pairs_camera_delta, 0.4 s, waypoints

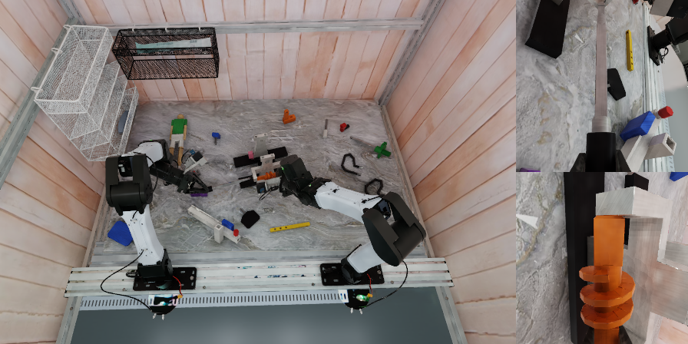R 76 11 1003, -34 -20 92, -20 -94 -28, 16. L -187 61 982, 87 42 26, 17 24 -96, 20. Camera 966, -1 -49 -87

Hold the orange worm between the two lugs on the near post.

R: position x=+0 y=-7 z=-10 rotation rx=+0.5 ry=+0.3 rz=+1.4 grip=-16 | L: position x=+0 y=+0 z=+0 grip=-20
